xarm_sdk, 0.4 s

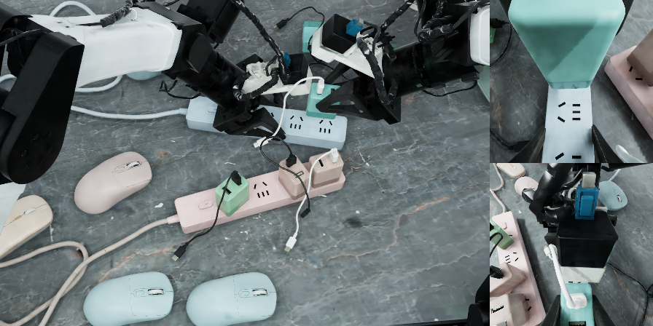R 330 -160 103, 19 75 -63, 97 -23 3, 25. L 348 -101 24, -18 -71 -68, -97 26 -1, 44. Camera -119 -12 724, 50 -4 -87, -9 -100 0
right.set_servo_cartesian([330.1, -159.8, 102.8, 177.4, -50.7, 78.9])
right.set_gripper_position(238)
left.set_servo_cartesian([348.2, -100.9, 24.0, -178.9, -46.8, -105.9])
left.set_gripper_position(412)

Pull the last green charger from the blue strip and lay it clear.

right.set_servo_cartesian([326.5, -163.7, 93.2, 179.2, -48.3, 77.1])
right.set_gripper_position(0)
left.set_servo_cartesian([347.2, -97.1, 19.2, -180.1, -45.5, -104.5])
left.set_gripper_position(0)
